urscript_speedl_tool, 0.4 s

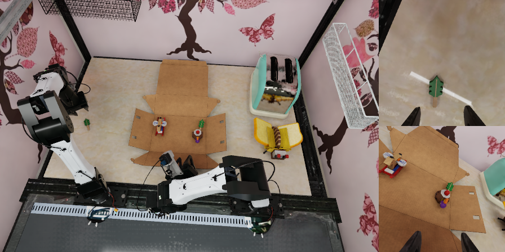R -5 786 307, 9 33 94, 81 -57 12, 43. L -469 843 555, 2 100 8, 89 -5 45, 47. Camera 915, 2 87 50, 100 -2 0

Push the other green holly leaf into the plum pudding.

speedl(in_tool([0.000, 0.000, 0.000, 0.00, 0.00, 0.00]), a=5) # right
rq_move(135) # right
speedl(in_tool([-0.001, 0.000, 0.002, 0.02, -0.01, 0.00]), a=5) # left
rq_move(126) # left
